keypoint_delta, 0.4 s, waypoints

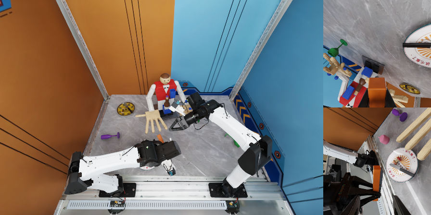R 51 608 366, -83 50 -23, 28 75 60, 46. L 13 681 288, 22 80 57, -87 42 -26, 18. Camera 885, -1 77 64, 100 1 0

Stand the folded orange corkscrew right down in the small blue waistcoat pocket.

R499499501500498497502504503 L505487503530484514497496503
